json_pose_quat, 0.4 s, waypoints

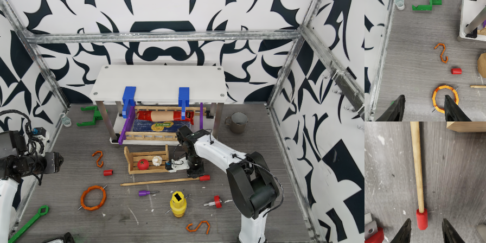R 298 -129 63, 5 0 -100, 100 5 5, 42. L 266 370 222, 57 6 -82, 10 -100 0, 52. Camera -110 -83 889, 63 0 -77, -1 -100 -1
{"right": {"position": [0.298, -0.129, 0.063], "rotation": [0.019, 0.690, 0.724, 0.017], "gripper": 0.042}, "left": {"position": [0.266, 0.370, 0.222], "rotation": [0.014, -0.952, -0.047, -0.302], "gripper": 0.052}}

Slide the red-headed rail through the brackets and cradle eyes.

{"right": {"position": [0.293, -0.131, 0.061], "rotation": [0.014, 0.682, 0.731, -0.003]}, "left": {"position": [0.267, 0.370, 0.224], "rotation": [0.015, -0.951, -0.045, -0.307]}}
